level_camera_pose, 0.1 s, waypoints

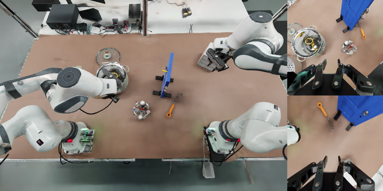R 444 653 440, 2 100 4, -49 -2 87, 40. L -179 645 236, 16 97 19, 75 1 -66, 43. Camera 935, -1 94 35, 100 1 0
R611663360502600504451498587040 L455661309516597519575501434043

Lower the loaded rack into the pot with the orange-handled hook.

R609664359500600500449500586040 L455661309516597519575501434044
